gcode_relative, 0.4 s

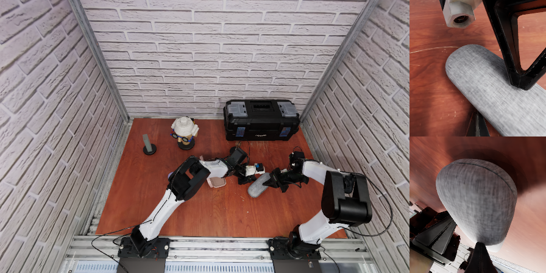R 272 -236 51, 10 63 -77, -75 -46 -47, 0. L 314 -198 13, -7 -81 -59, -100 8 0, 0. Camera -116 73 900, 62 -1 -78, 1 -100 2

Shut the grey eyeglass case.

T1 G91 G1 X8.8 Y-6.9 Z62.1 A-0.4 B-0.1 C0.1 S0.0
T2 G91 G1 X-0.3 Y-0.5 Z0.0 A0.0 B0.0 C0.0 S0.0
